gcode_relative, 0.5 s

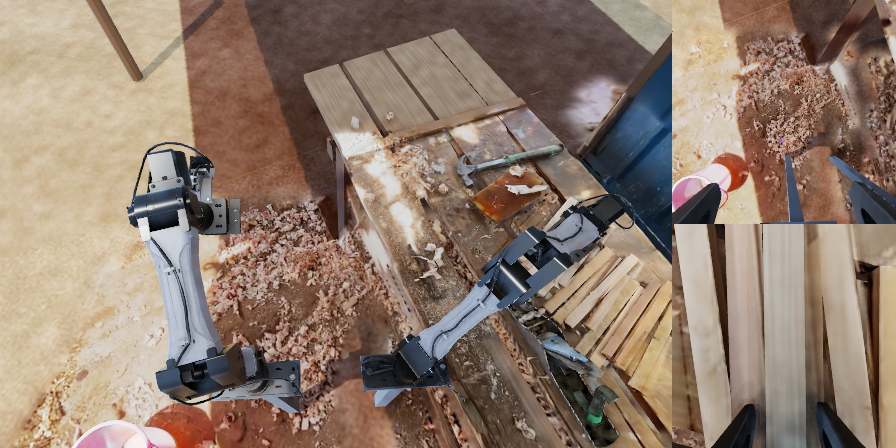R 284 -647 39, 23 -35 -91, -83 -56 0, 45. L 274 218 303, 46 -2 -89, -2 -100 1, 92. Camera -142 -24 984, 49 -1 -87, -6 -100 -2

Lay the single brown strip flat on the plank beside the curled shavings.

T1 G91 G1 X-9.6 Y41.2 Z54.3 A0.6 B0.3 C3.0 S51.4
